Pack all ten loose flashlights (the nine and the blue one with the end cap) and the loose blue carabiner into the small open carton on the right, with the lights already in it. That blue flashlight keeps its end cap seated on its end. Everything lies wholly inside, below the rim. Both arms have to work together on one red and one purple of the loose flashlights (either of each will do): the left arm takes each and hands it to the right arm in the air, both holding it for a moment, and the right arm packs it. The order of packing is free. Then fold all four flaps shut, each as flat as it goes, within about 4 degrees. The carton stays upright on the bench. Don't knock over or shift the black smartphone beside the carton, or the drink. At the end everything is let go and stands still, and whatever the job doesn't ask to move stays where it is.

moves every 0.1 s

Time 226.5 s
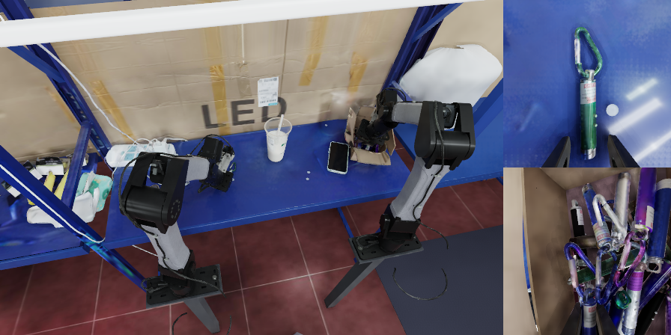C553 R605695433488591540589528463012 L475704389518589541592499461036

R500502498 L501500502
hold
hold
hold
hold
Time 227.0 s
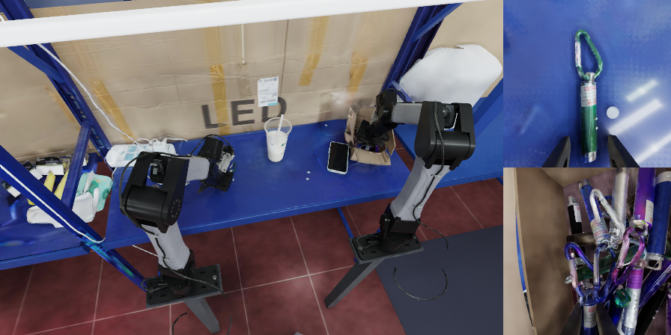C553 R605696433488591539588528462012 L475704389518589542592499461036

R500499500500500499514 L500500500500500500464
R500499500500500499511 L500500499500500500464
R500499500500500500509 L500500500500500500484
L500500499500500500487
L500500500500500500487
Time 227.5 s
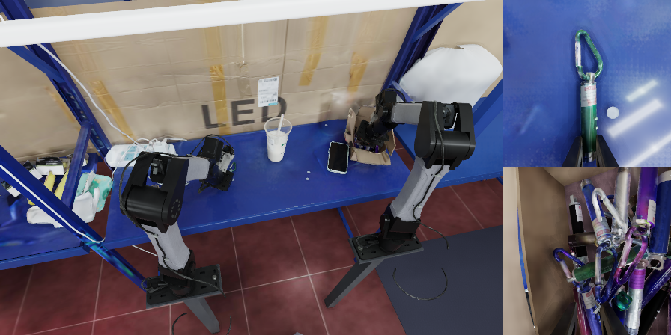C553 R604696433488591539588528462023 L475704389518589542592499461013

L500500500500500500487
R502487499 L500487500
R504475499 L500474500
R506452498 L505456498499500495490
R507431498 L509438498498499490490
R496430490501497497500 L514442498498499485490
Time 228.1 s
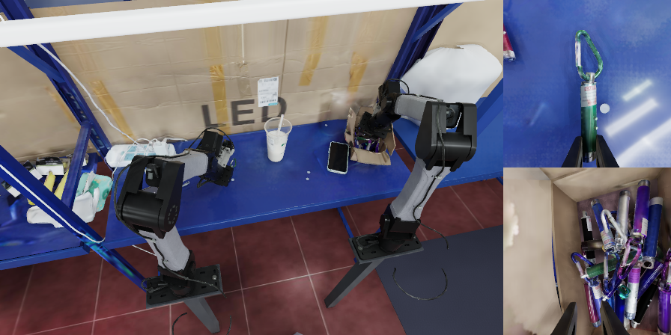C553 R605684435488590541588529463023 L476695390521589541592496461013

R485441480499496494500 L518457494496500481490
R478461471495495492500 L516478487493500481490
R470476469494493490500 L516484487492500480490
R470481470496494488500 L518481490494500480490
R470481471498495487500 L518480492495500479490
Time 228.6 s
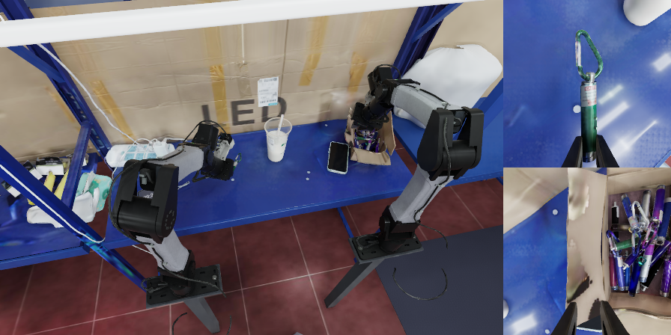C553 R592672429491591539594521473023 L482690388538585537590475464013

R482483477499498489500 L514481493497501484490
R483486477500499492500 L514481493497501483490
R482487477500499494500 L515481493497501482490
R475486474501498495500 L516481493497501480490
R481489476500499496500 L513483495498501484490
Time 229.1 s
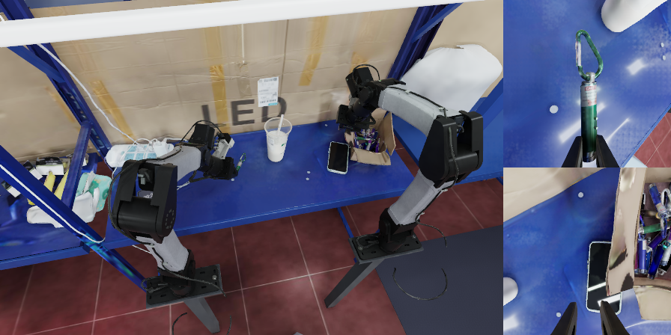C553 R578668423494591541597515481023 L486687386553579532584457467013

R482492475501500502508 L516482495498501481490
R482496473502502508508 L518480496499500478490
R482496475503501510505 L517481497499500479490
R473492479506500516506 L519479497499500476490
R468490485508500522506 L522474498499501473490
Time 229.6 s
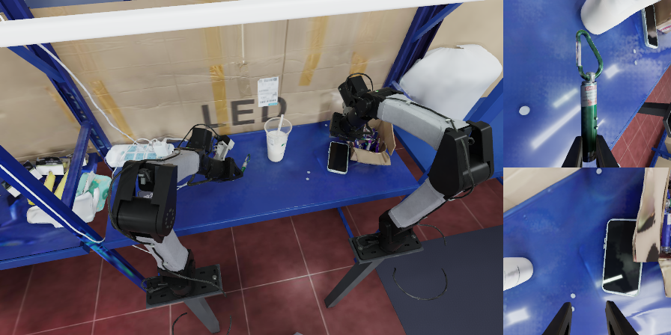C553 R571669413485590541595524482034 L491686384567568529574439472013

R463491484509500526509 L524474497498501470490
R459490484510499528506 L525473496497501469490
R456487485511499530508 L525472497497501468490
R456485487511499530505 L525472497497501467490
R456483489511499531508 L526471498498501467490
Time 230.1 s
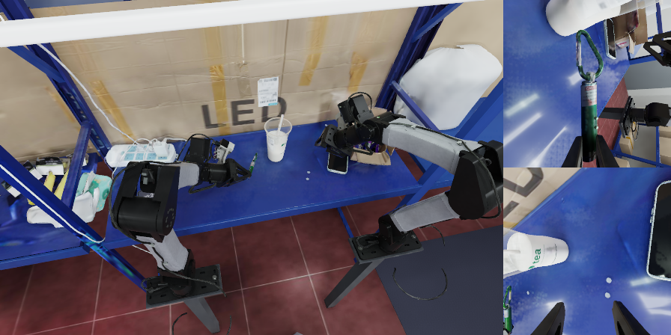C553 R558672404460579547585551485047 L499682381585544528550416481013

R456481490511499531506 L527470498498502467490
R456480489512499532508 L526468499500502468490
R456478489512499533506 L526464499501503469490
R457475489513499533508 L521464499504502475490
R457472491513499534506 L516463500506502480490
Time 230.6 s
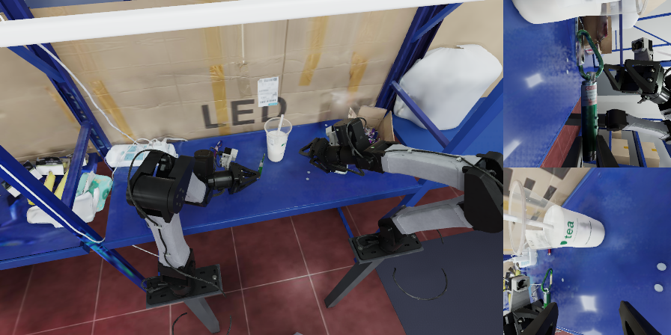C553 R544674396438560551565575490060 L507680380594518528521402492013

R457470490514499534508 L510466500508502486490
R457467490514500535506 L505474500508503491490
R457467490514500535509 L503482498507503495490
R459469492514502535506 L502488497505503497490
R459471498513504532507 L502492498504502498490
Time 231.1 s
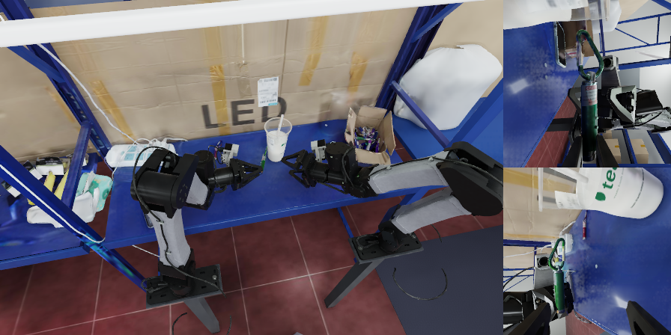C553 R527676387420535550539592499073 L508674381596508528512401488013

R461468503513505529500 L502494498504502499490
R469463508512506526500 L501496498503502499490
R476463512511506521500 L501498498
R479464514509505517500
R479469515508504513500
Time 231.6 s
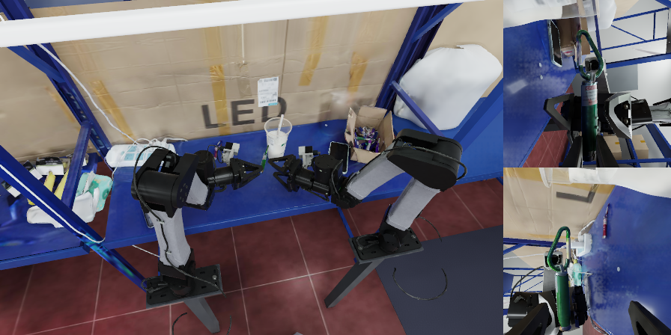C553 R516675387417518553524597504076 L509673380596506527510402484013

R481475512507503510500
R487480509505503508500
R489483508505503507500
R490484508504503506500
R488485508504502506500
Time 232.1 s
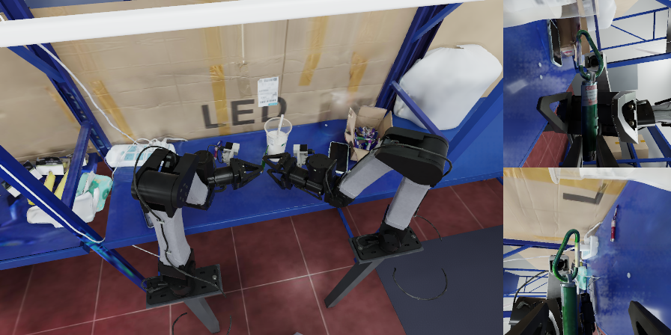C553 R512674388417514554521598505076 L509673380596506527510402484013

R488486508504502506500
R488487508504502506500
R490486507504502505500
R493484506504502505500
R495483505504502505500
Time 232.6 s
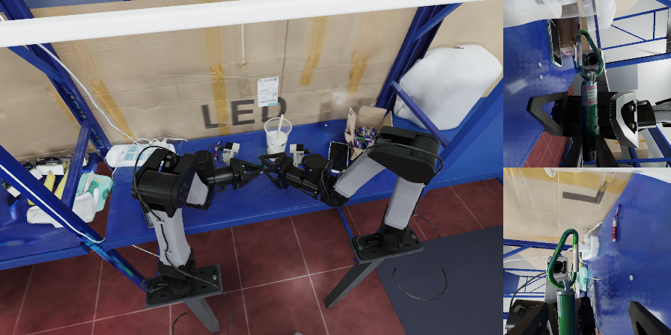C553 R509675389417514554520598506076 L509673380596506527510402484013

R496484505504502505500
R496485505504502505500
R496484505504502505500
R497487504503502504500
R498492503502501503500
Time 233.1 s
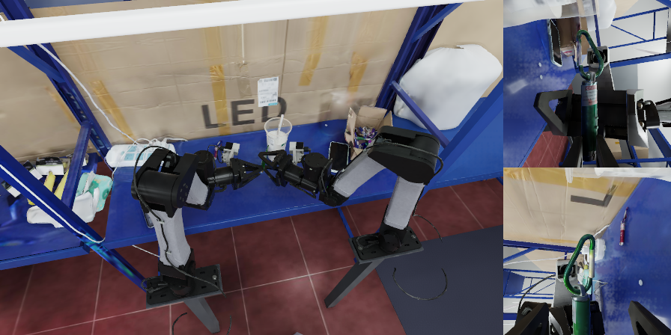C553 R508672390417509555516598508076 L509673380596506527510402484013

R499496501
hold
hold
hold
R500501500500500499460
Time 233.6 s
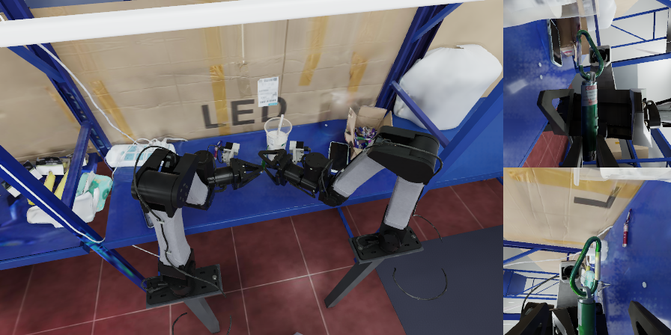C553 R508671390417508556515598508067 L509673380596506527510402484013

R500501500500500499460
R500501500500500499460
R500502500500500499463
R500502500500500499472
R500502500500500499487
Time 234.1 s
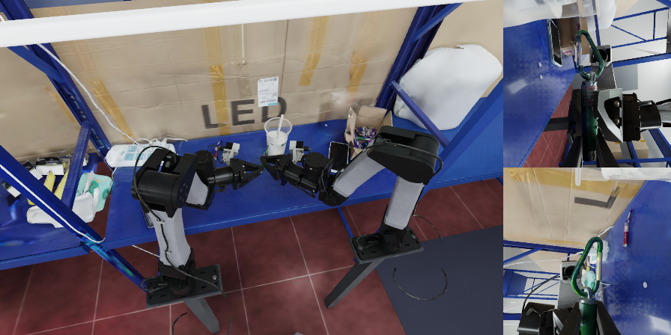C553 R508671390417508556515598509014 L509673380596506527510402484013

R500502500500500499487
R500502500500500499487
R500502500
R500502500
hold
R500502500
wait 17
L500500500500500500519
L500500500500500500519
L500500500500500500516
R500497500
R500494500
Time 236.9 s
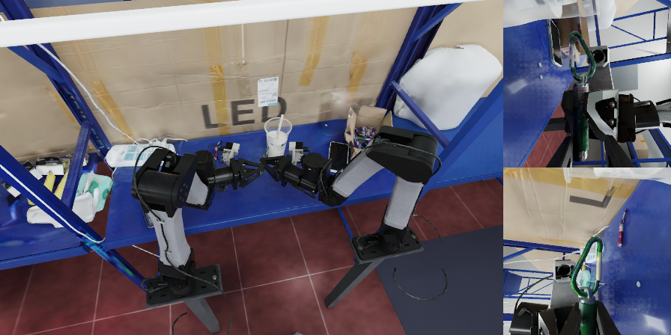C553 R508673390418510556518598509014 L509673380596506526510402484031

R500494500
R512492498 L488499499
R523491496499500501490 L475498498500500501500
R537491499497501494490 L466502504500499508500
R546490504495502488490 L461504509501498515500
R536495505495501488490 L474501506503501514500
R535510504492500481490 L480504510503501517500
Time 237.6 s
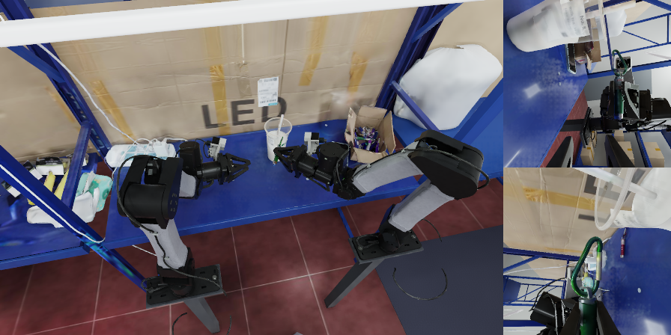C553 R520664393421513560522597508014 L498673385594516531522404483031

R536525502488499474490 L482515510499501521500
R542522506487501471490 L478517514499499525500
R543509507489501472490 L475514517501497528500
R542510506488500472490 L474516516500496529500
R544516503486500470490 L473518515499496529500
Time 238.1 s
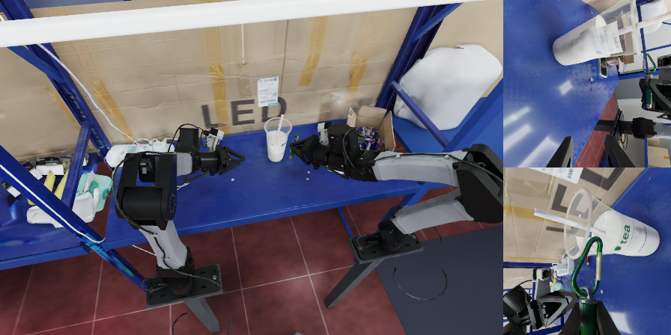C553 R534665399433541562550587495014 L491677393584542534549415482031

R546518501485500470490 L472518516499495530500
R546515499486500471490 L471520518499495530500
R547511499487500472490 L470523518498495530500
R548508499487500472490 L471522519498495530500
R549508501487501472490 L471520520499495530505
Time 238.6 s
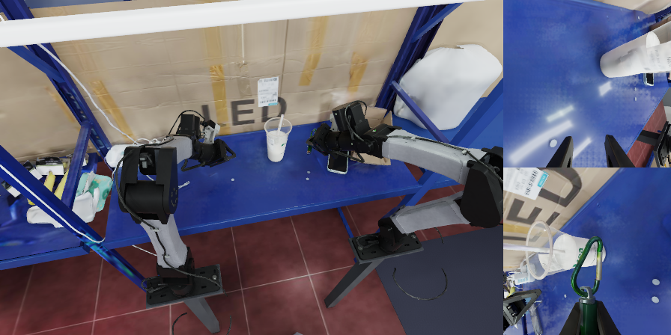C553 R549665404452567557574566484014 L481683402562567540577437486032

R550511502487502471490 L472517520500495530505
R552514502486503470490 L473516521500495530500
R554513501486504470490 L472515522500495530500
R556510503487504470490 L470515524500495530500
R558508503487504470490 L469514524500495530500
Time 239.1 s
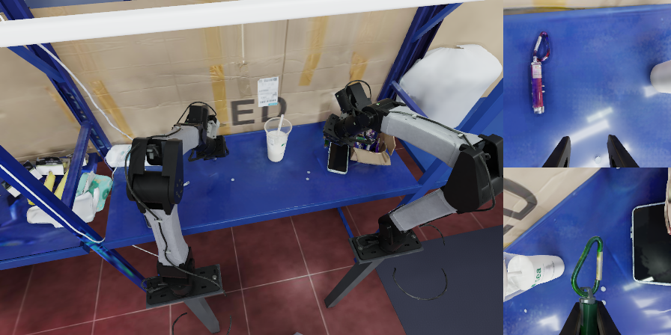C553 R564665410479584550589538474014 L473689411534584543594468489035

R558509505487502472490 L470512522501495528500
R558509505487501473490 L472510519501495526500
R551510503489500477490 L476507515500496521500
R549510503489498479490 L481504512500496516500
R549509505489497480490 L484502510500497513500
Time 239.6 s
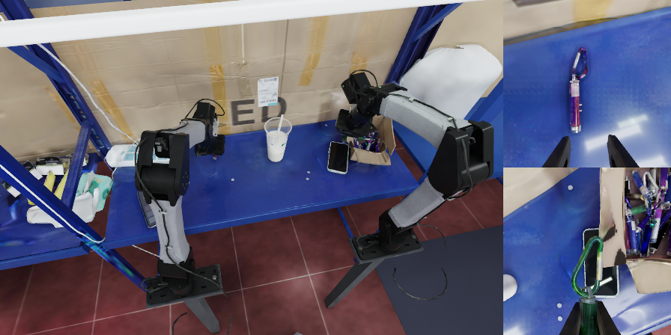C553 R581667416503591542595511471014 L466693417511589545599492493035

R551508509490497480490 L487501508500498511500
R551508510490496480490 L491500506500499508500
R551509510489495480490 L494499504500499505500
R550508510489495481490 L495498502500499503500
R539506505491496485490 L496498502
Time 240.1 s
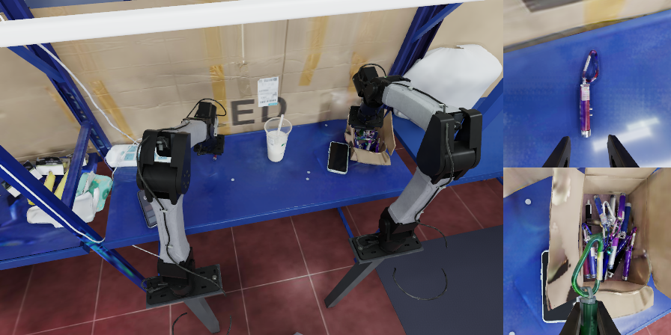C553 R598670424520591535596489475014 L464693418505589545600498494035

R535506502491496487490 L497498502
R531504501492497488490 L497498502
R532505502492498488490 L497498502
R530505501492499489490 L498499502
R526505499493499491490
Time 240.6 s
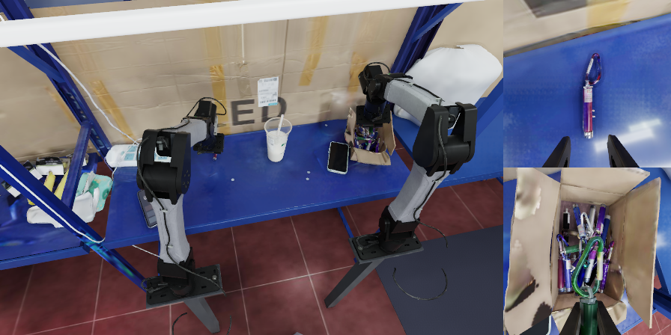C553 R607671428529590532595477480014 L463693419503589546600499494035

R521503498494499492490
R519503497494500493490
R517502498495501494490
R518503498495501494490
R518503497495501495490
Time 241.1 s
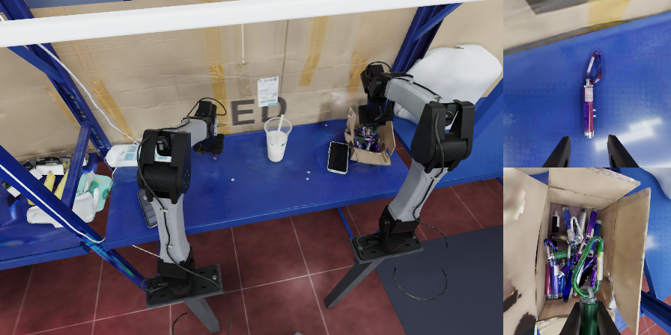C553 R610672430533589530594471483014 L463693419503589545600500494035

R518503498495501495490
R516502497496502495490
R513502496496502496490
R510502494496502497490
R509502495497502498490
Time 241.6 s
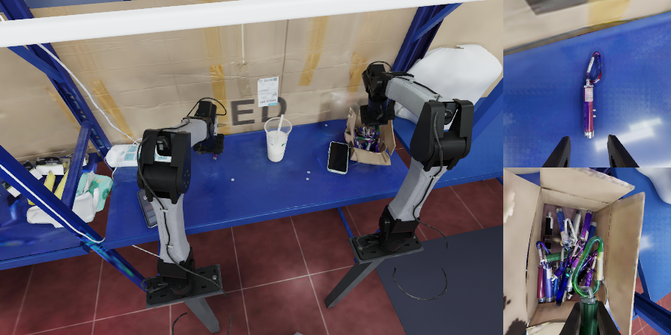C553 R612672431535589530594468485014 L463693419503589545600500494035

R509502494497502498490
R509502494497502498490
R508502494497502498490
R505502494497502499490
R502502495
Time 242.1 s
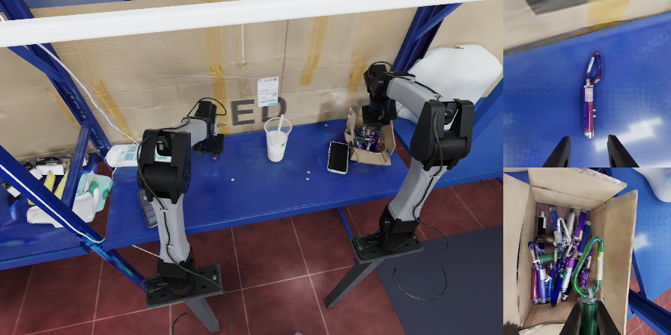C553 R614672430537589528593467483014 L463693419503589545600500494035

R501501497
hold
hold
hold
hold
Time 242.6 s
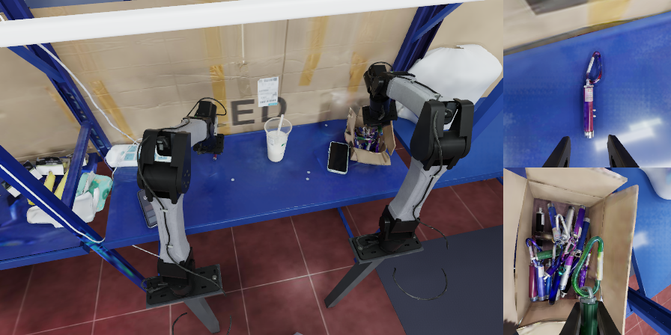C553 R615672430537589526593466484014 L463693419503589545600500494035

R501509501 L500507499
R502518501 L499515498
R503533501 L499520498
R504544502 L499524498
R503544505 L500523497
R502536507504499500490 L500519498
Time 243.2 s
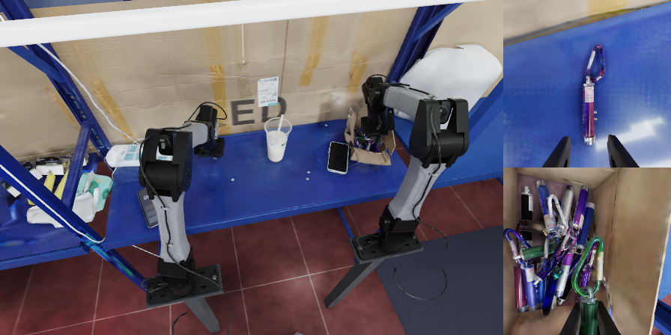C553 R617684427538590522592465484014 L463698418503590544600500494035

R501527508505498500490 L500515499
R501522507505498500490 L500514499
R501519506504498500490 L500513499
R501517505504498500490 L500513498
R500515504503498500490 L500513498
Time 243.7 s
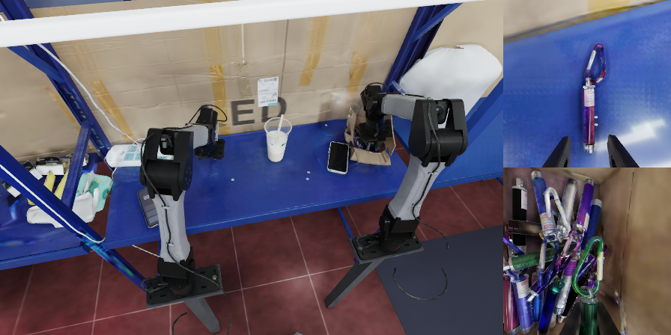C553 R617690428538589524592465483014 L463700419503589545600500494035

R500515503503498501490 L500513497
R500515502 L500513496
R500516501 L500513496
R499513501 L500512496
R497510502 L500512496
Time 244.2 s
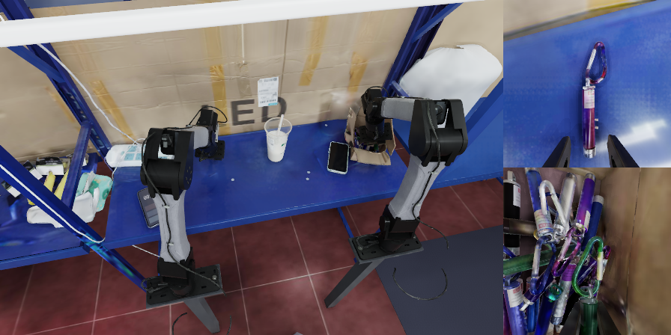C553 R618693428538589525592465483014 L463702419503589545600500494035

R497508502 L500511496
R497508502 L499510496
R497508501 L499510496
R497508501 L499509496
R497506501 L500509496
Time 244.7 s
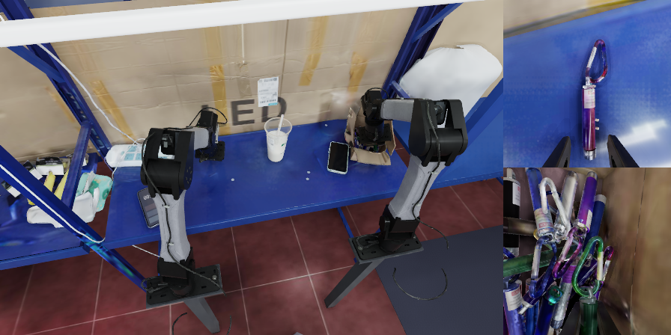C553 R618695428538589525592465483014 L463703419503589545600500494035

R497503502 L500507497
R497502502 L500504499
R498502501
R498501500
hold
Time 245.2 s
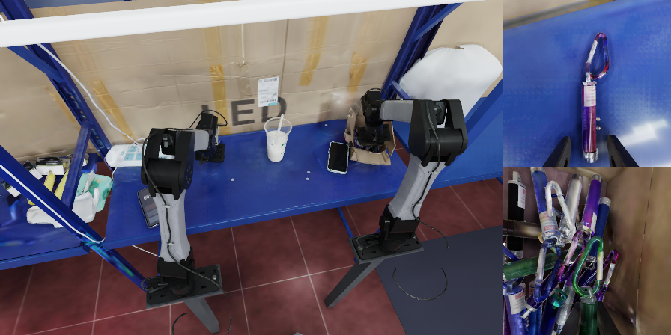C553 R618695428537589527593467484014 L463704418503589545600500494035

hold
hold
R500500499499500500514 L500500499499500500464
R500500499499500499510 L500500500499500500464
R500500499499500500508 L500500500499500500485
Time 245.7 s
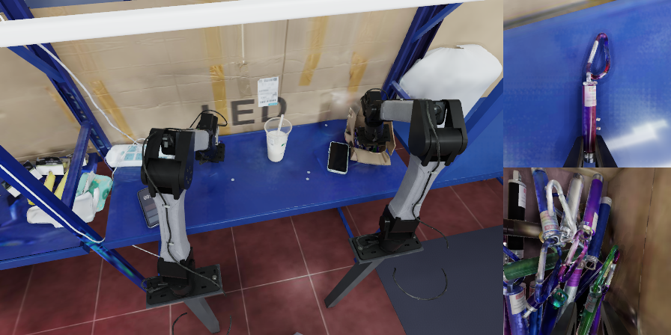C553 R618695428537589527593467484024 L463704418503589545600500494011

L501500500499500500489
L501500500499500500489
L500500500499500500489
R498486500 L500488500
R495473500 L500476500
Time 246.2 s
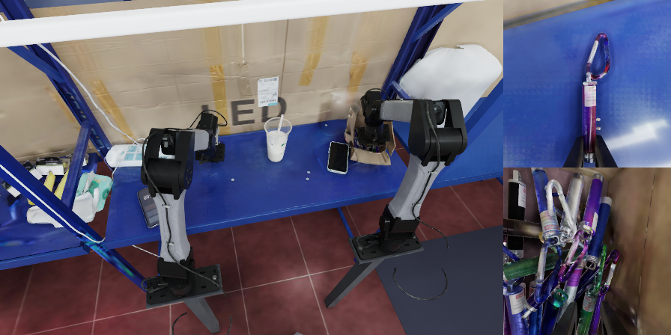C553 R618695428537589526593467484023 L463704418503589545600500494011

R492449501 L505457496500501496490
R491431501 L510441493500501492490
R479434494502501503500 L515443487501502488490
R469445485504502507500 L520448486503502484490
R462458476503502510500 L522462483502502481490
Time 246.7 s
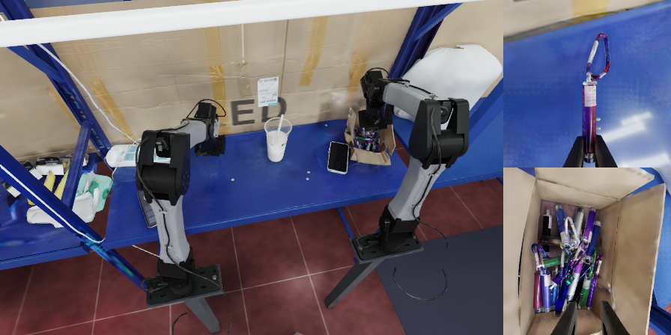C553 R612677431534590529594469485023 L467692416512589544599491491011

R472471480502503509500 L517476485500501485490
R470476484504503511500 L515483482499501485490
R465478485506504513500 L515484480499500484490
R455477484508503516500 L517480479500500482490
R461478485508503514500 L515477486502500484490
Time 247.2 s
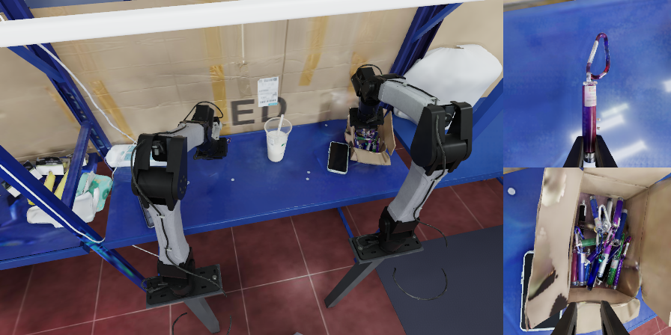C553 R598672427523592532597482484023 L473692410527588539596475489011

R462482483507504515500 L516474489503500483490
R462486480506504516500 L518474489503501482490
R455488478506503518500 L519475486503501480490
R466488482505503515500 L516474492504500483490
R465487484507503518505 L518473491505501481490
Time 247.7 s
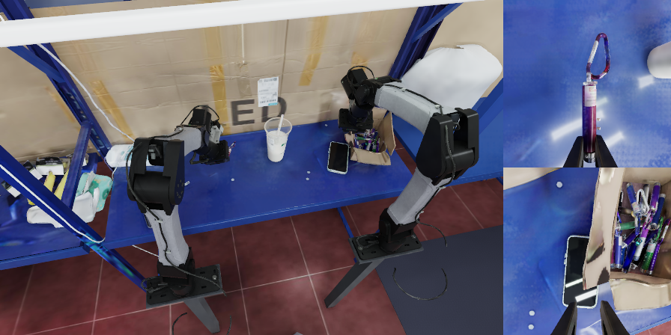C553 R585670421508593535599497483024 L478690405541584535591460489011

R463488484508504521505 L521471491506501478490
R463488485508503520500 L520472490505501479490
R458485487510502524506 L523469488505502477490
R457485488512502527506 L527467488506502474490
R454487484512501530509 L529466483505503471490
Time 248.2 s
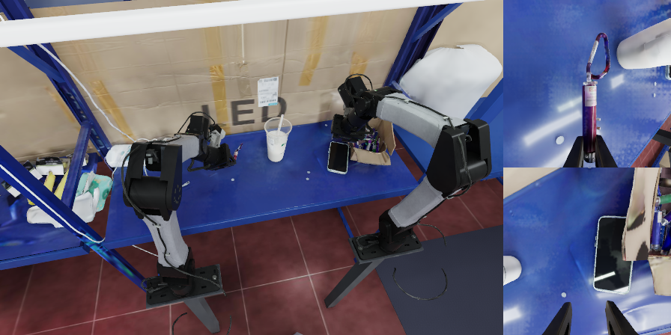C553 R573671412489592538597519482034 L485689398560573533579440489011

R451484485513500533506 L530465482505503469490
R450482488514500534509 L531463483505504468490
R449480489514500535506 L532462483506504468490
R449479489514500535509 L533460483506504467490
R449476490514500536506 L533459482507505467490
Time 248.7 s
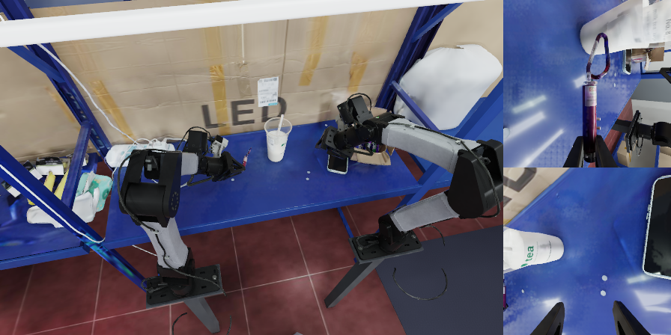C553 R559673403462581545586549485048 L494687390580551531556417493011

R449474490514500537509 L534457482507505467490
R449472491515500537506 L535455481508506467490
R449470490515499538508 L533453481509506469490
R449467490515499539506 L531454482509506470490
R450463490516500539509 L524461486508506475490
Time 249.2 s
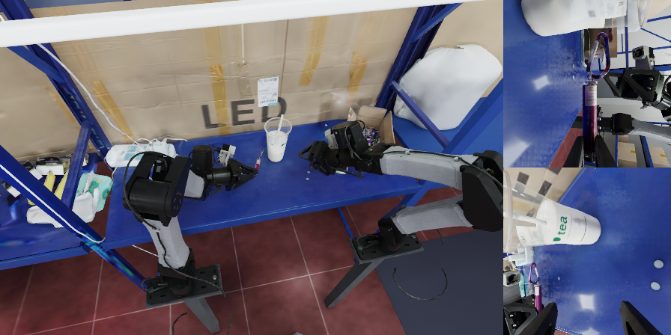C553 R543677395438561549566575490061 L505681383593522529526404492011

R450459490516500540506 L518466488507505480490
R450456490516500541509 L510468492508504486490
R453458492516502541506 L506472493508503491490
R453461495514503538508 L504479493507503494490
R455459498514504536505 L503486493505503496490
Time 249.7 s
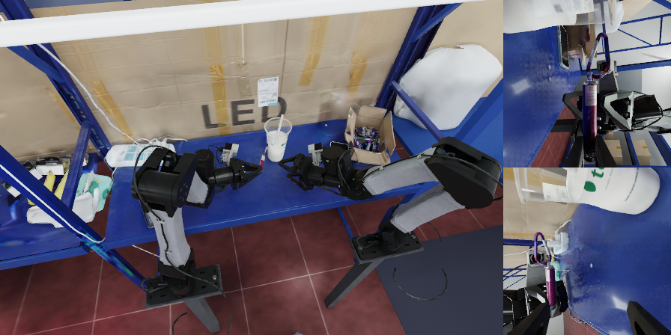C553 R525680387421536550541591499074 L508675382595509529513402488011

R465453504513505532500 L503489492504503497490
R472453508512505527500 L503491492503503498490
R477455511510505522500 L502493493502502499490
R477461511508504518500 L501494496
R479465509507502516500 L500494498
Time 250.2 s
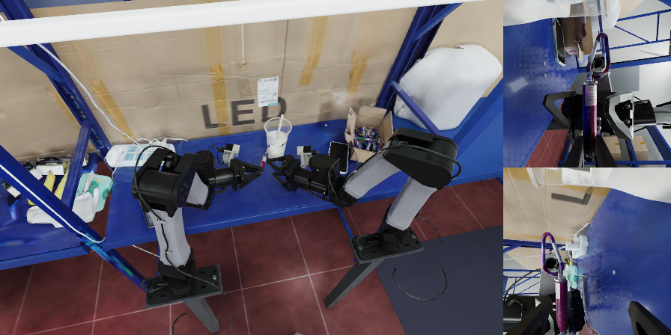C553 R515678388418521554527596504075 L509674380596508527511401487011

R484468507506502514500 L500493500
R487471505505502512500 L500494500
R487472504505501511500 L500495500
R486473504505501511500 L500497500
R486475504504501511500
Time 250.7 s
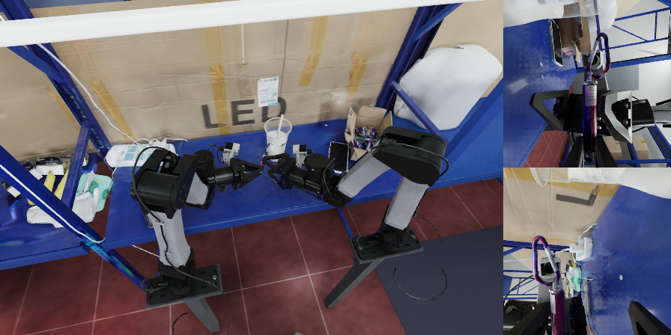C553 R512677389418518555525597505075 L509673380596507527511402485011

R485476503504501510500
R487475503504501510500
R490474503504501510500
R493474503504501510500
R494474502504501510500
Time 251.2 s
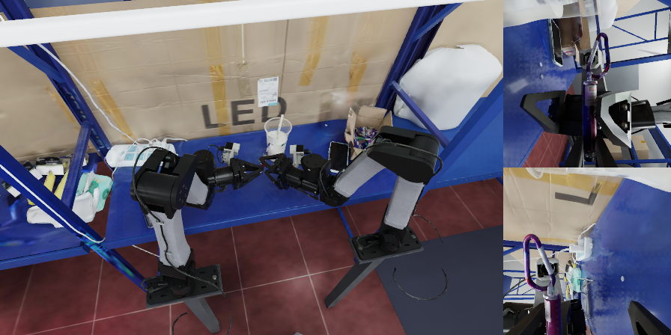C553 R510678390418518555525597505075 L509673380596507527511402485011

R494474502504501510500
R494474502504501510500
R495477501504501509500
R497483501503500507500
R498490500502500504500
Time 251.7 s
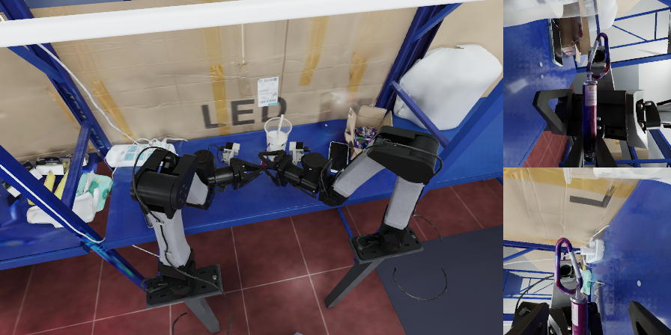C553 R508672390418510556517598508075 L509673380596507527511402485011

R499495500
hold
hold
hold
hold
R500502500
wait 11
R500502500499500500460
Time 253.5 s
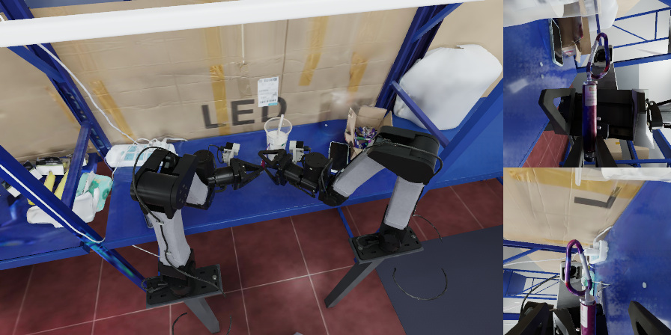C553 R508671390417508556516598509067 L509673380596507527511402485011

R500502500499500499460
R500502500499500500460
R500502500499500500463
R500502500500500500472
R500501500500500500489
